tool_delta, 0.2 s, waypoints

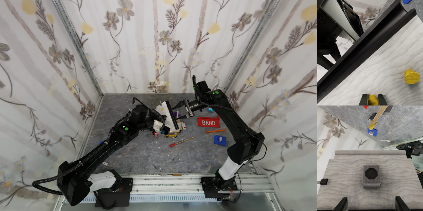R 103 584 426, -85 52 -8, 35 43 -83, 55. L 37 597 405, 77 40 50, -16 88 -45, 14. Camera 893, 1 77 64, 100 -1 0

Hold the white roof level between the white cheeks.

R502496522500500498501 L501493500503500501486
